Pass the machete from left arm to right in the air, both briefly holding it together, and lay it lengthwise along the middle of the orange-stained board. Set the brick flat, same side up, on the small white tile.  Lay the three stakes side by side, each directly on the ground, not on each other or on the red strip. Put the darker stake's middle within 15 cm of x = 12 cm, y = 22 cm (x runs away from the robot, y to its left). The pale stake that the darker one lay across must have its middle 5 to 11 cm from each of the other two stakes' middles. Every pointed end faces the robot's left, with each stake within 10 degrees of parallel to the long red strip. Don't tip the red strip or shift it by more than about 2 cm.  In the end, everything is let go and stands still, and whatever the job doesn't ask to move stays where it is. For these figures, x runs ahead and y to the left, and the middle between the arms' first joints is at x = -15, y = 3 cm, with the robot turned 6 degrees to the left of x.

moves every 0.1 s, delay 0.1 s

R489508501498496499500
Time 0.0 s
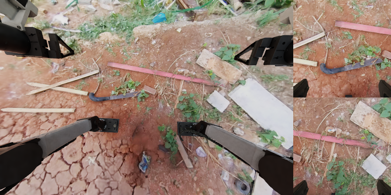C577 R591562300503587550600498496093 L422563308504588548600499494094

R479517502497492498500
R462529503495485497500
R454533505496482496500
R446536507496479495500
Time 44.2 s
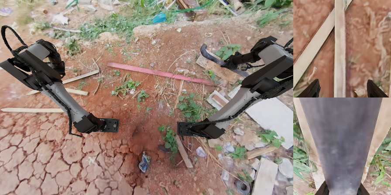C577 R651643351495592539454532417037 L330647333446582479468504595064

R498494501 L499505490496499499500
R499494501 L499505490496499499500
R499494501 L499505490496499498500
R499494501 L499506490496499498500
R499494501 L499505491496499499500
R499494501 L499505493497499499500
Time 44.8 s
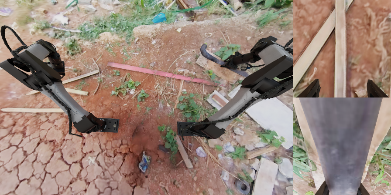C577 R651643351494592539454532417037 L330647332446581478468504595064

R499494501 L500505493497500499500
R499494501 L500505494497500499500
R499494501 L500505493497500499500
R499494501 L500505493497500499500
R500495501 L500505493497500499500
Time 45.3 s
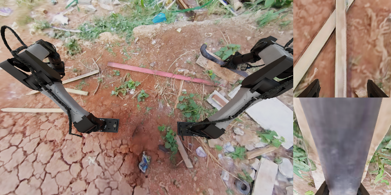C577 R650643351493592539454532417037 L330648332446581478468504595064

R500495501 L501505493497500499500
R501495501 L500505493497499499500
R501495501 L500504493497499499500
R500495501 L500503494497499499500
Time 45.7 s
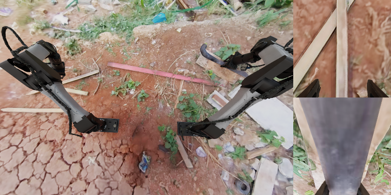C577 R650643351493592539455532417037 L330648332447581477468505595064

R500495501 L499503495
R501495501 L499503495
R501495501 L499503495
R501494501 L499504495
R501495501 L499504495
R501501503 L495518492497500499500
R502506505 L490531488496499499500
R502512506 L487542485495499498500
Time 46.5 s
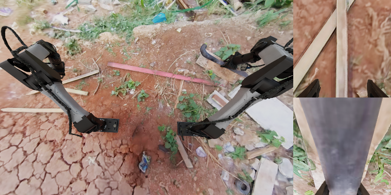C577 R650643351493592539455532417037 L329648332446581477468505595064

R502517508 L486549483494499498500
R501524508501500500490 L487543487496500498500
R501528507 L487532493
R501526505 L488521499
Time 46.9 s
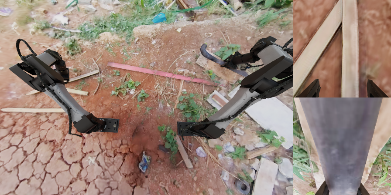C577 R651645352494591540455533417037 L326664326450582472467512594064

R501522505 L490517502
R501518506 L493516501
R501516506 L495518499
R501517506 L496519497
